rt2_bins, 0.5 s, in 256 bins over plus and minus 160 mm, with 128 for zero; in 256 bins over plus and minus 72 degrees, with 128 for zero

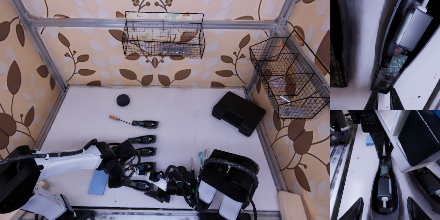R 128 -4 34, 18 90 -41, 98 -19 0, 59. L 145 112 27, -4 -11 -99, -98 -16 6, 13. Camera -146 -72 862, 64 1 -77, 1 -100 0

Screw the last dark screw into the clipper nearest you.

0 128 128 128 128 128 128 89 132 144 164 134 128 146 196
